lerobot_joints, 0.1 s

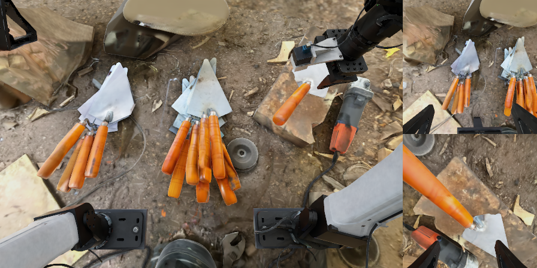R joints -14 113 87 -66 -10 -114, 355 -288 191, 0 17 -98, 99 16 3, 68. L joints 13 77 97 -85 7 11, 272 271 423, 44 -2 -90, 0 -100 2, 95. Camera 59 -4 667, 29 0 -96, -1 -100 0
{"right_j1.pos": -14.3, "right_j2.pos": 112.8, "right_j3.pos": 86.7, "right_j4.pos": -66.4, "right_j5.pos": -9.7, "right_j6.pos": -114.3, "right_grip.pos": 72, "left_j1.pos": 13.4, "left_j2.pos": 77.0, "left_j3.pos": 97.1, "left_j4.pos": -84.7, "left_j5.pos": 7.0, "left_j6.pos": 11.2, "left_grip.pos": 100}

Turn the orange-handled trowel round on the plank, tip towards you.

{"right_j1.pos": -13.7, "right_j2.pos": 113.5, "right_j3.pos": 87.4, "right_j4.pos": -68.8, "right_j5.pos": -10.0, "right_j6.pos": -115.4, "right_grip.pos": 71, "left_j1.pos": 13.4, "left_j2.pos": 77.0, "left_j3.pos": 97.1, "left_j4.pos": -84.7, "left_j5.pos": 7.0, "left_j6.pos": 11.2, "left_grip.pos": 100}
